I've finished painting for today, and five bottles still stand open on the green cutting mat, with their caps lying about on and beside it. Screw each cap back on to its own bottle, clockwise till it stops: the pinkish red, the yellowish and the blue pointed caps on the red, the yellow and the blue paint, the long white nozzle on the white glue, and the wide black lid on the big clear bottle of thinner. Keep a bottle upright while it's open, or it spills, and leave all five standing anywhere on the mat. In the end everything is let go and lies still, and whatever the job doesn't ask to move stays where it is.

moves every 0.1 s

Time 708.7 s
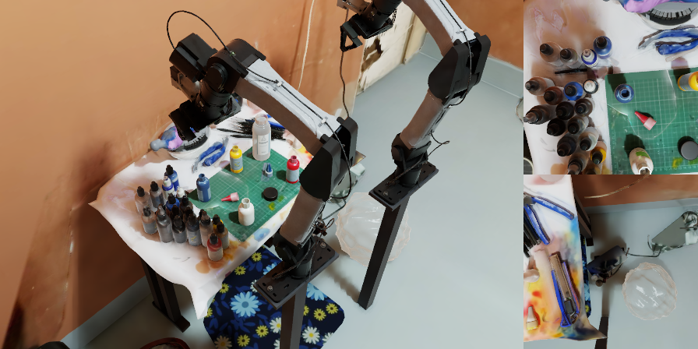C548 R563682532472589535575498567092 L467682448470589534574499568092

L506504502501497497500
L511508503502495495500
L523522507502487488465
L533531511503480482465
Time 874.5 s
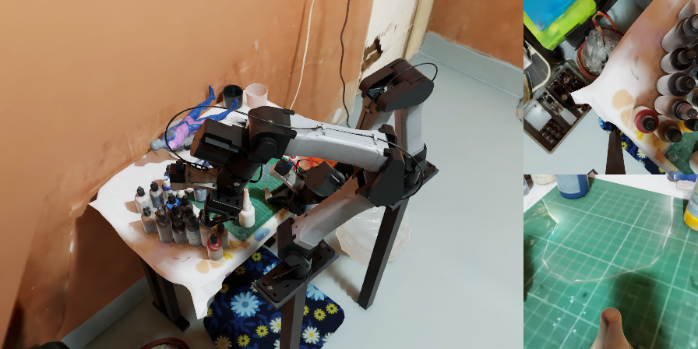C548 R509751456415545527531500595021 L474701403456590500500500600059

R504509500
R504509500
R504508500
R504509500
R504509500
R504509500
R504511500
R504513500
R504512500
R503510499
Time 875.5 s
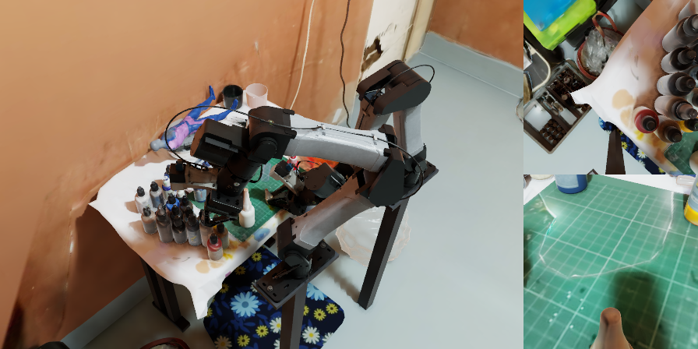C548 R509753456415545527531500595021 L474701403456590500500500600059

R503511500
R503512500
R504512499501499497490
R504512499501499497490
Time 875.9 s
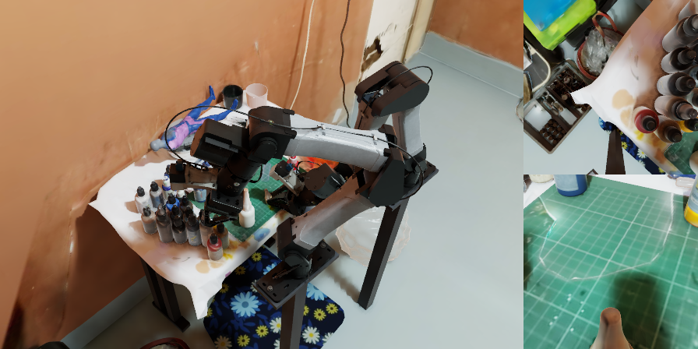C548 R509753456414544528531501595021 L474701403456590500500500600059

R505511499501499496490
R505511499501499496490
R505511499501498496490
R505511499501498496490
R505511499501498496490
R505511499501499496490
R505511499501499496490
R505511499501499496490
R505511499501499496490
R505511499501499496490
R504511499501499496490
R505511499501498496490
R504510499501499496519
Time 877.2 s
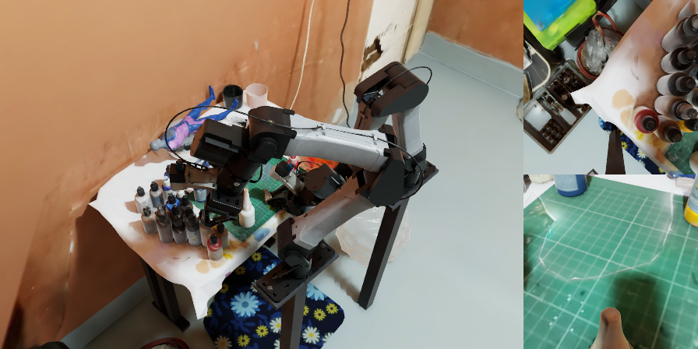C548 R509753456415544528531501595024 L474701403456590500500500600059

R504510500501499496519
R504508499501499497513
R504509503502500497500
R504509504502500497500
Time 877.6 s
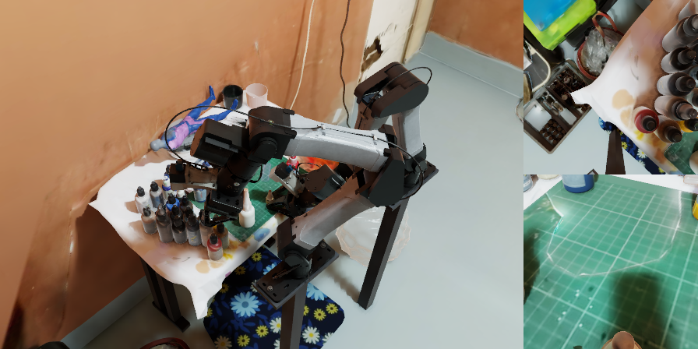C548 R509753455414544526530501596039 L474701403456590500500500600059

R504509504502500497500
R505509504502500497500
R505509504501500497500
R504509504501500497500
R505509504501500497500
R505509504502500497500
R505509504502500497500
R505509504502500497500
R505509504502500497500
R499496501500500499500
R493482498499500501500
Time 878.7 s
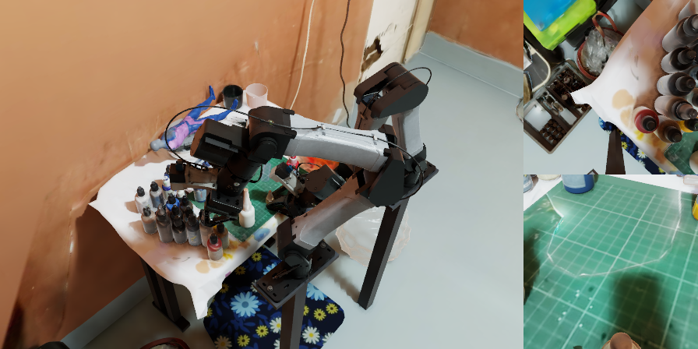C548 R509753455415545526530500596039 L474701403456590500500500600059

R492463499499500501500
R493447500499500502500
R489435497499497497500
R484432495499494491500
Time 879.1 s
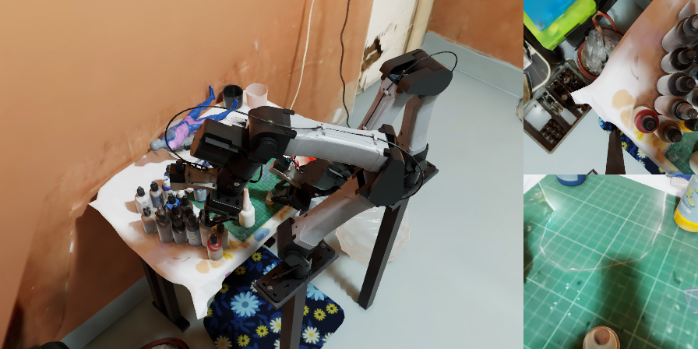C548 R512745456422556529527489596039 L474701403456590500500500600059

R482441494497491478500
R482453492495488468500
R482459489489487463500
R482465486484487460500
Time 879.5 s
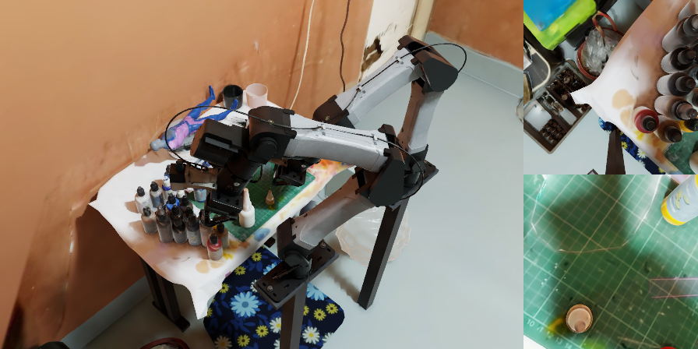C548 R511733459450582527515478596039 L474701403456590500500500600059

R485477485480490461500
R484483484477492465500
R485494484480495478500
R485504485483496490500
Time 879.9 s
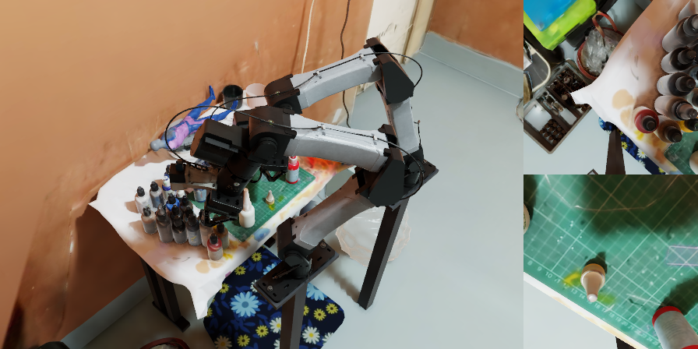C548 R508730458495599510503490599039 L474701403456590500500500600059

R495510489489497495500
R502513494493498496500
R501507497496499498500
R502504498497500499500
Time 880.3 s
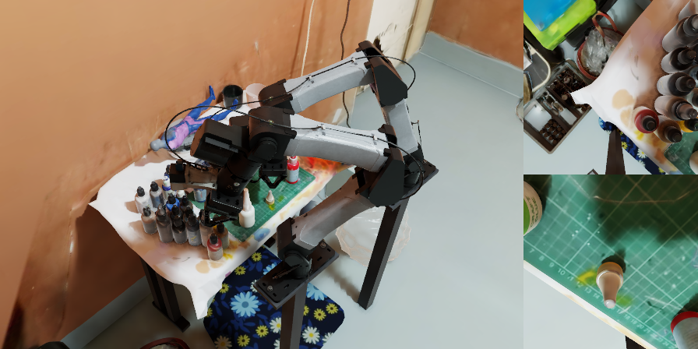C548 R509733456500600505501495600039 L474701403456590500500500600059

R499502499
hold
R498500500
R497500500
R497500500
R497500500
R497500500
R497499500
R497499500
R497499500
R497499500
R497499500
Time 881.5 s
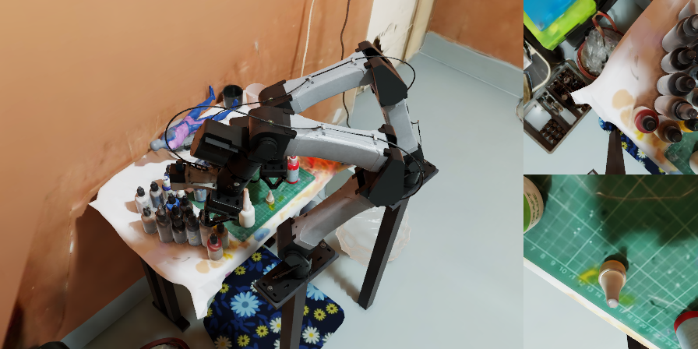C548 R509734456501600504501496600039 L474701403456590500500500600059

R497499500
R498499501
hold
hold
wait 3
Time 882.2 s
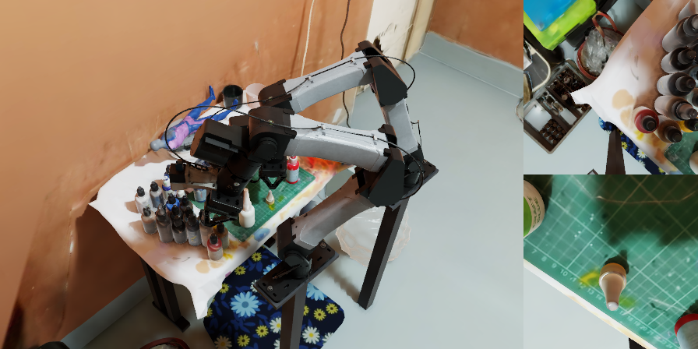C548 R509734456500600503501497600039 L474701403456590500500500600059

hold
hold
R499504501
R497509503
R499521503
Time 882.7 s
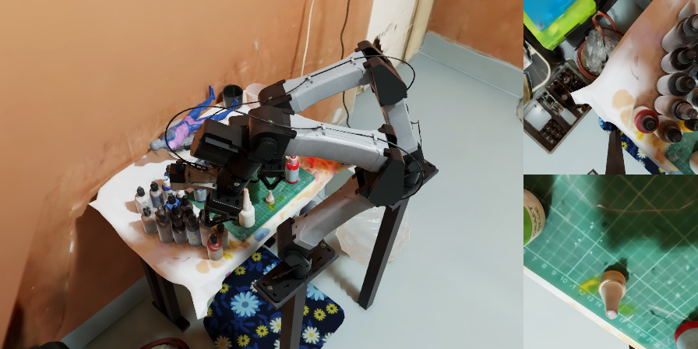C548 R507735456498600502501498600039 L474701403456590500500500600059

R500531503
R503538502501499497500
R505540501501499496500
R505532501501500497500
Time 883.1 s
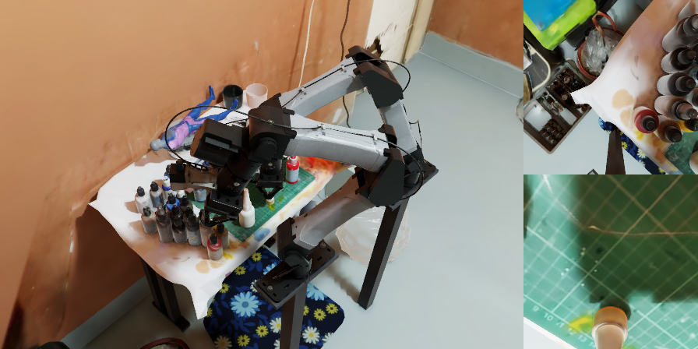C548 R507745456497600502501498600039 L474701403456590500500500600059

R505525501
R504516501
R503512501
R503508500
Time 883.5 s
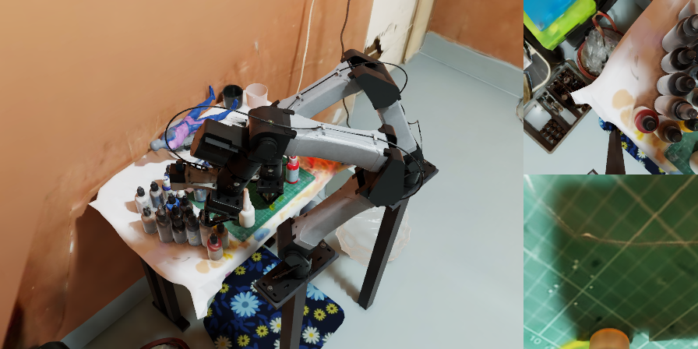C548 R507750457498600502500498600039 L474701403456590500500500600059

R504506499
R504505499
R503505499
R503505499
R503505499
R503505499
R503504499
R503504499
R502504499
R502504500
R502504500
R502503500
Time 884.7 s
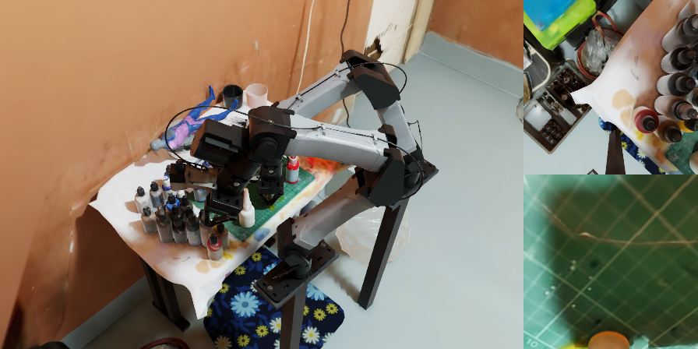C548 R507751457499600502500498600039 L474701403456590500500500600059

R502503500
R502503500
R502503500
R502503499
R502503500
R501502500
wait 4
R501501500500501499470
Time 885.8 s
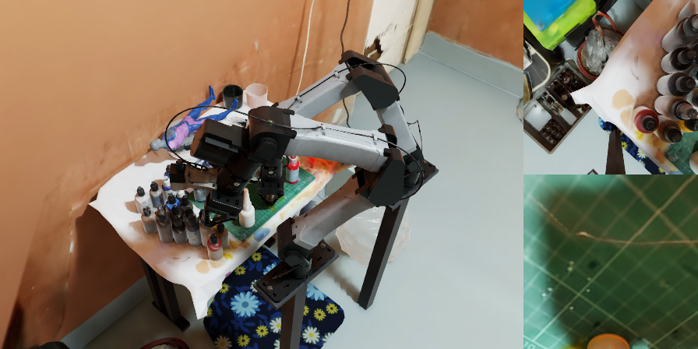C548 R508752457499600503501497600031 L474701403456590500500500600059

R501500500500501499470
R500500500500500500486
R500499500500500500488
R500499500500500500488
R500499500500500500488
R494486500500499503490
R487472501499498505490
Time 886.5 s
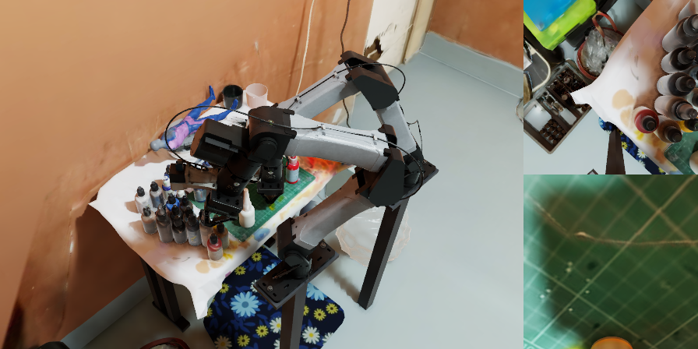C548 R508752457501600503501497600022 L474701403456590500500500600059

R482460506499488506490
R476450510499478508490
R472452520500460508490
R470456527501447507490
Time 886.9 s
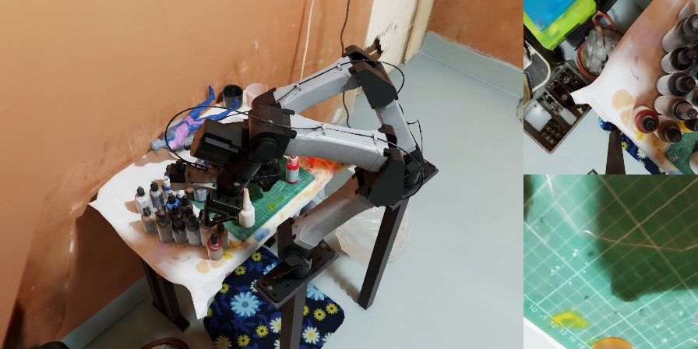C548 R505743460500600502485498599022 L474701403456590500500500600059

R468459531502436507490
R468464532503431506490
R471469532505428505490
R471469533505426505490
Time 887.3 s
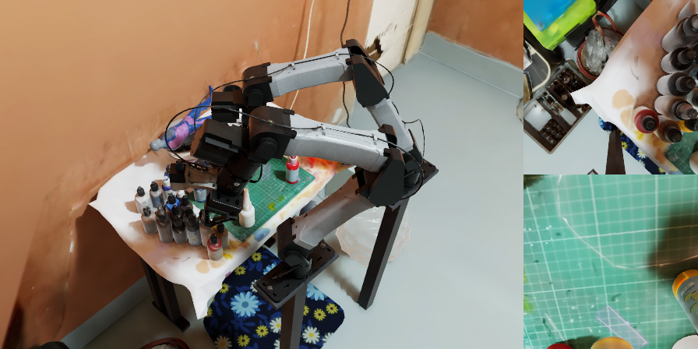C548 R496731470494600501432495574022 L474701403456590500500500600059

R471468533506426506490
R471467533507426507490
R474471531508429506490
R476475529508432505490
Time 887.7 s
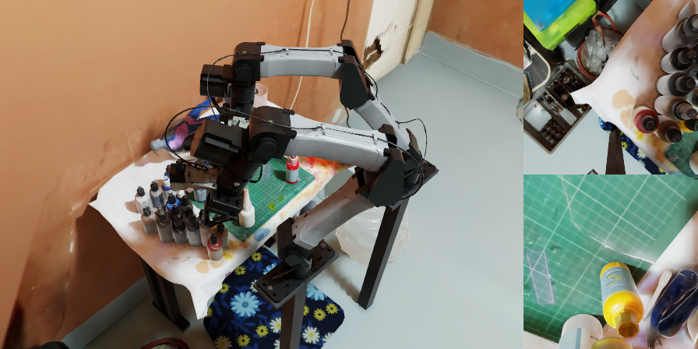C548 R486721482489599500401489506022 L474701403456590500500500600059

R482490521507447503490
R487502515505460501490
R497512508503475496490
R502517504501485494490
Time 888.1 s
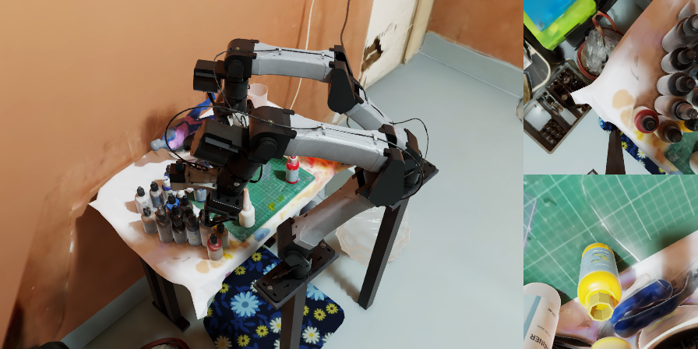C548 R482724485491600500405491469022 L474701403456590500500500600059

R502510502500492496490
R501502501500496499490
R501498501
R501497502
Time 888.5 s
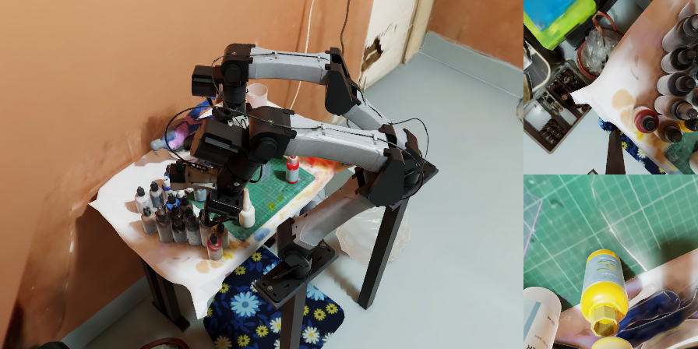C548 R483726485493600499406494466022 L474701403456590500500500600059

R502497501
R502497501
R502497501
R502497501
R502497501
R502497501
R502497501
R502497501
R502497501
R502497501
R502497501
R501497501
R501497501
R500497501
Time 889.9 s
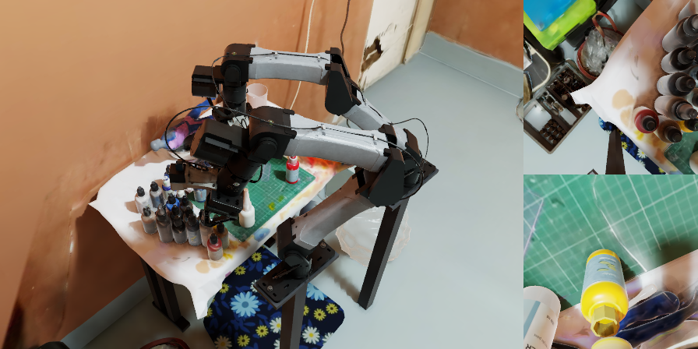C548 R483726485494600499407494465022 L474701403456590500500500600059

R500497501
R500497501
R500497501
R500497502
R500497501
R500497501
R500497500
R500497500
R500497500
R498495501
R496493501500501502490
R497502501500502500490
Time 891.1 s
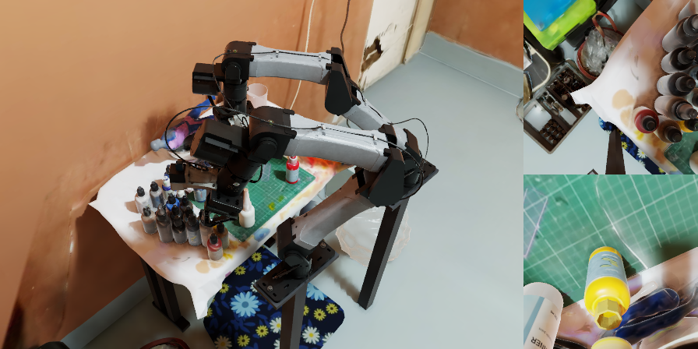C548 R483725486494600499407494465022 L474701403456590500500500600059

R502515501500502495490
R503517501500502496490
R501516501
R501512501
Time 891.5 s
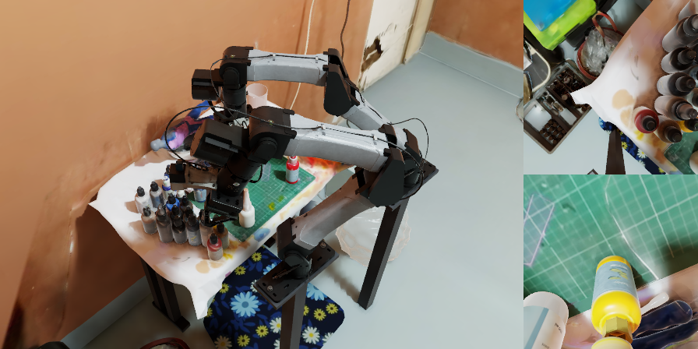C548 R484729486498600499407498465022 L474701403456590500500500600059

R499507501
R502517501500501497490
R504528501500500495490
R507532500500500492490
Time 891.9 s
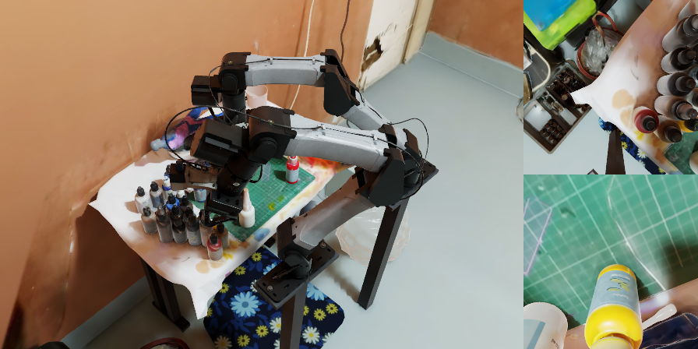C548 R484733486499600499406498465022 L474701403456590500500500600059

R508532500499501491490
R511531499500523490490
R510530499501545490490
R510530499502563490490
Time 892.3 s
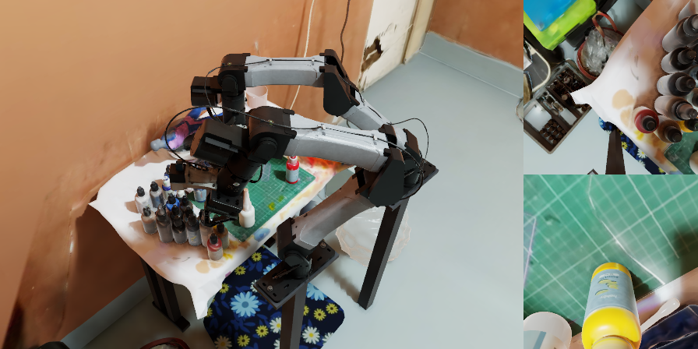C548 R484734486499600499402498478022 L474701403456590500500500600059

R508528500503572492490
R507527500502544492490
R508527500500515492490
R508527500500500492490
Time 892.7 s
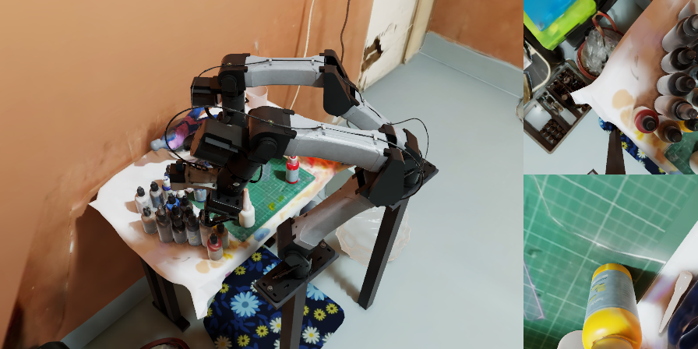C548 R484734486499600500403499525022 L474701403456590500500500600059

R508527500500498491490
R509528500500520491490
R507527500502541492490
R507527500502558492490
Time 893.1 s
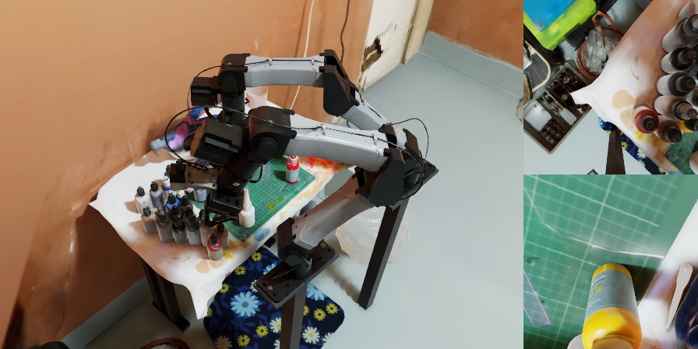C548 R484734486499600501409499542022 L474701403456590500500500600059

R507528501503568492490
R506527501503572492490
R506527501503575492490
R506528502503576492490
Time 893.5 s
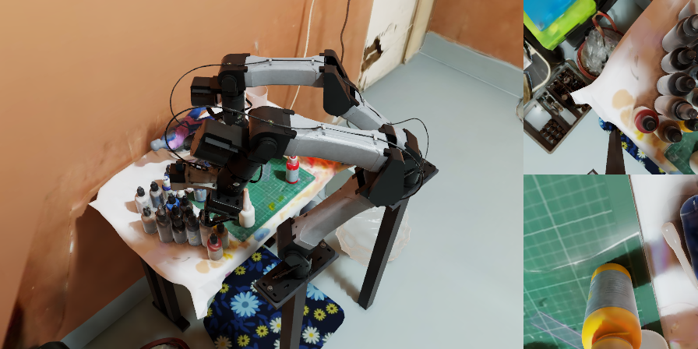C548 R484734485499600502454498589022 L474701403456590500500500600059

R506528502503577492490
R507528502503577492490
R507528503503577491490
R508528503503577491490
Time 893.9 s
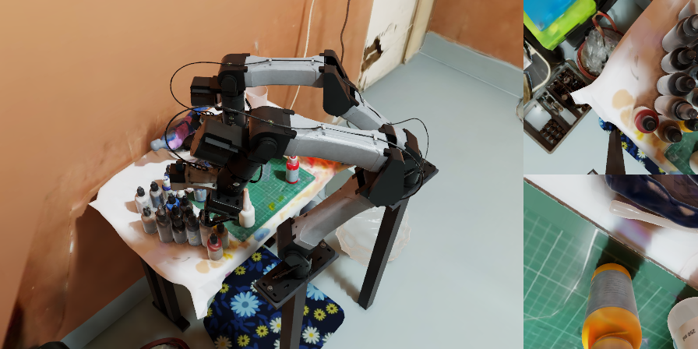C548 R484734485501600502524498597022 L474701403456590500500500600059

R508528503503578491490
R513539502503564488490
R517551500503550484490
R522562498502538480490
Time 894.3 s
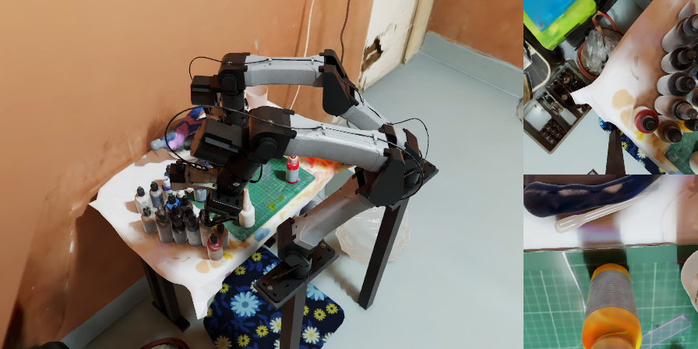C548 R484734486502600502573497568022 L474701403456590500500500600059

R527572497501533477490
R526571496501531477490
R526569496501530478490
R525569497501530478490
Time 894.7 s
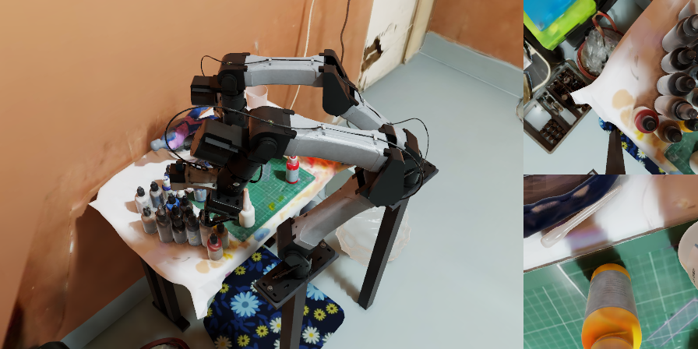C548 R484734486503600502588497547022 L474701403456590500500500600059

R526569497501530478490
R525569497501530478490
R526569497501530478490
R526569497501530478490
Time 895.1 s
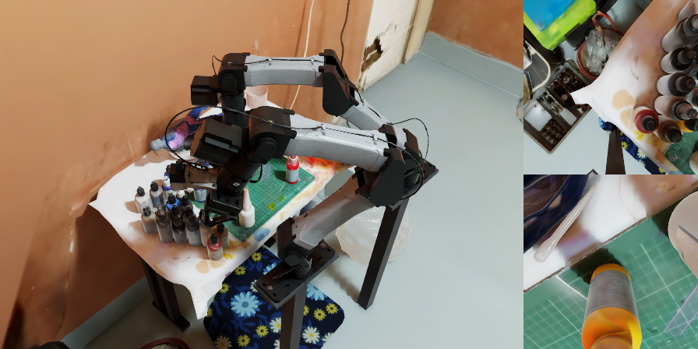C548 R484734486503600501597497524022 L474701403456590500500500600059

R526569497501530478490
R526569497500523478490
R526569497500516478490
R526569497499511478490
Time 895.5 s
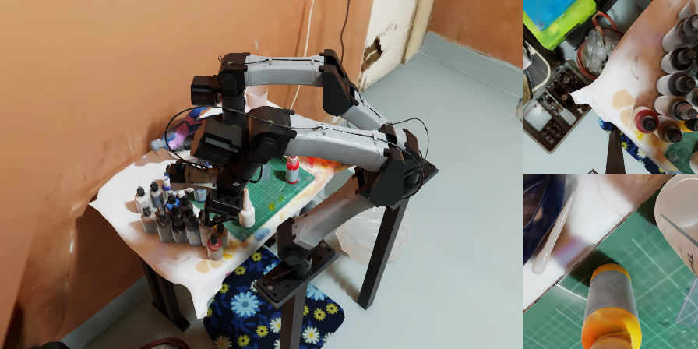C548 R484734485503600501600497507022 L474701403456590500500500600059

R526569497499508478490
R526569497499507477490
R526569497498506477490
R525569497498505478490
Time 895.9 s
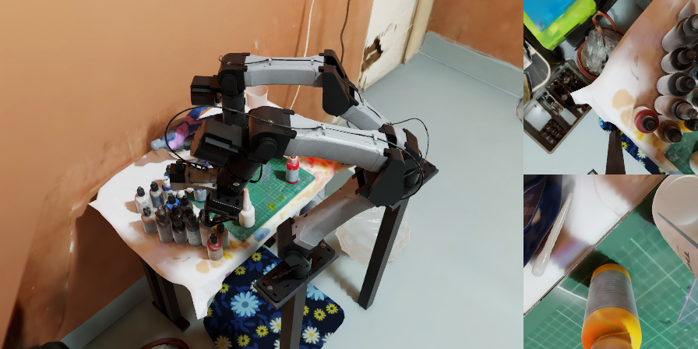C548 R484734485503600501600497505022 L474701403456590500500500600059

R525569497498505478490
R525569497498505478490
R516549498499503484490
R508529500499500490490
R503511500500501496490
R497492501500501502490
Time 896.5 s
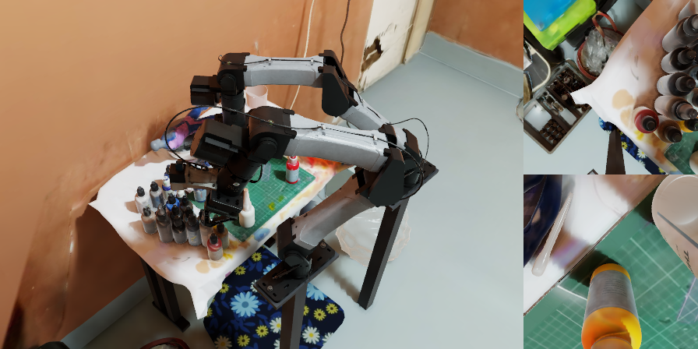C548 R484734485504600500600496505022 L474701403456590500500500600059

R497493501500501502519
R497495501500501502519
R495495501501501502512
R496495501
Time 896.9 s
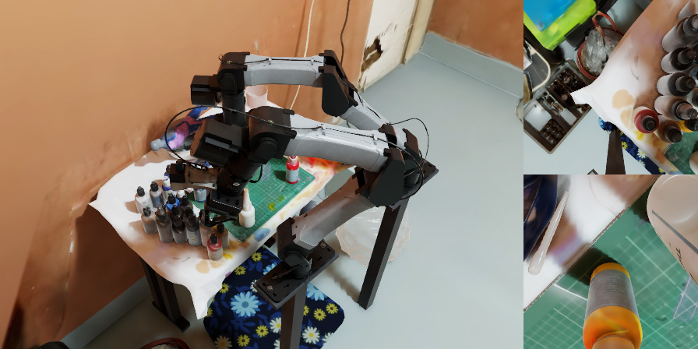C548 R485733485504600500600496505039 L474701403456590500500500600059

R495496501
R496498501
R496498501501489502500
R496498501500478502500
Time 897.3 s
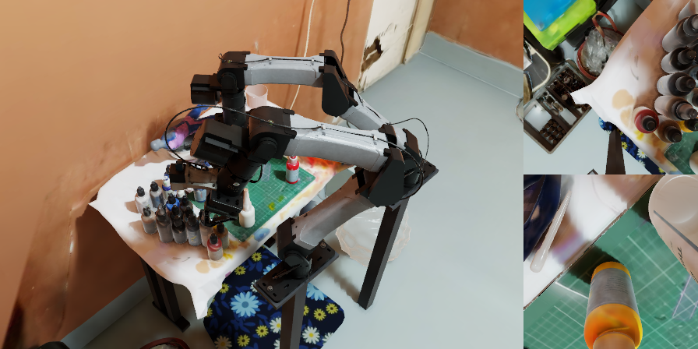C548 R485733485504600500599496510039 L474701403456590500500500600059

R494493502501458503500
R491489502502442505500
R490489502502431505500
R493490501502426504500
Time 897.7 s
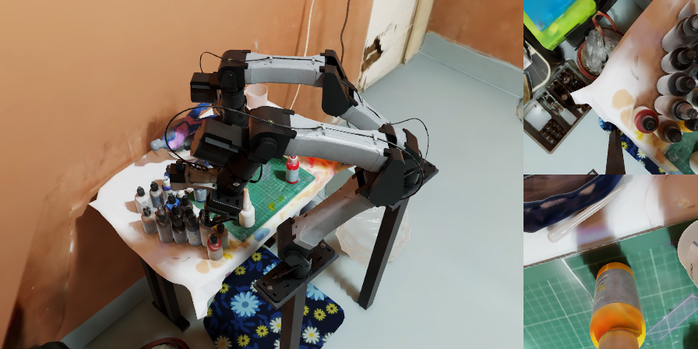C548 R484732486501600501581498559039 L474701403456590500500500600059

R494492501503424503500
R495493501503423503500
R495493501503422502500
R496493501503421502500
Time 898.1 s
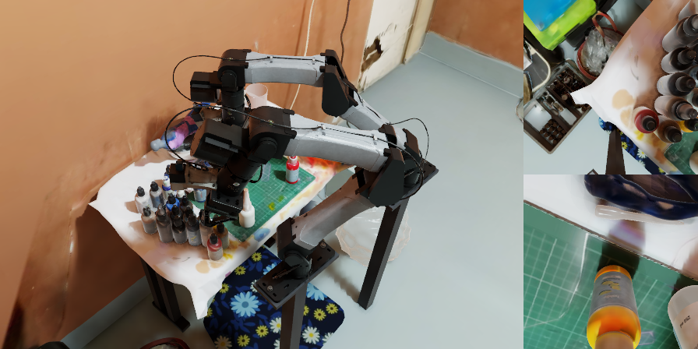C548 R484731486499600502519498598039 L474701403456590500500500600059

R495493501503421503500
R496494500503421502500
R497494500503421501500
R497494500503421502500
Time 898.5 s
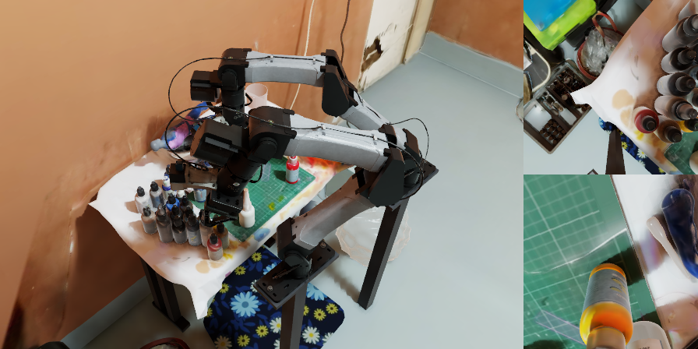C548 R484731487498600501454498589039 L474701403456590500500500600059

R495494500503421502500
R497495500503421502500
R496495500503421502500
R497495500503421502500
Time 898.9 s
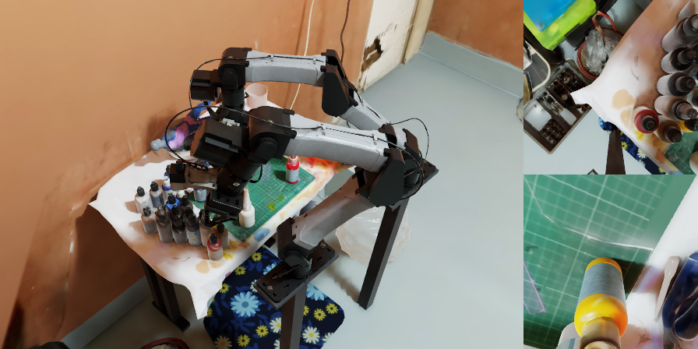C548 R483730487497600500405497532039 L474701403456590500500500600059

R497495500503432502500
R497495500503443502500
R501500500502463500500
R504504499501479498500
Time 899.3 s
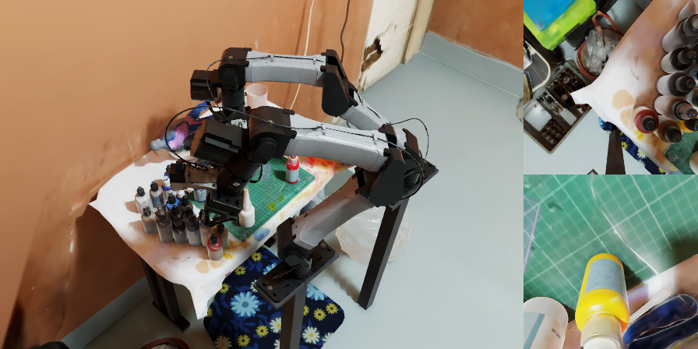C548 R483730487497600499404497474039 L474701403456590500500500600059

R504504499501490498500
R501500499501495499500
R500499500
hold
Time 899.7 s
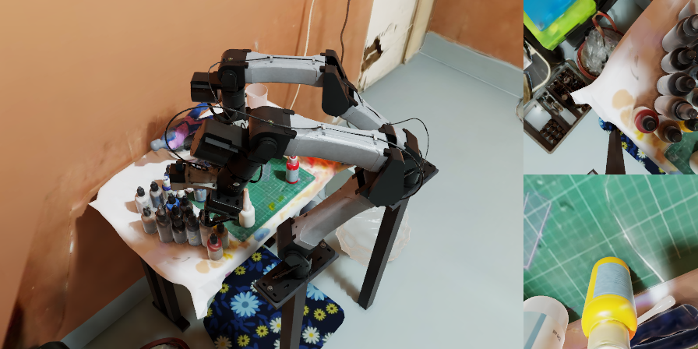C548 R484731487499600499406499466039 L474701403456590500500500600059

R498499500
R498499500
R498499500
R498499500
R498499500
R498499500
R498499500
R498499500
R498499500
R498499500
R498499500
R498499500
R498499500
R498499499
R498499500
R498499500
R498499500
R498499500
R498499500
R498499500
R498499500
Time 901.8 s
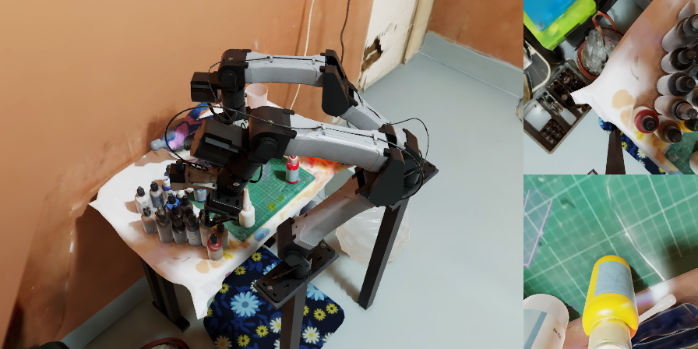C548 R484731487499600499406499466039 L474701403456590500500500600059

R498498500500499502500
R499498500500499503500
R502500499
R504500499
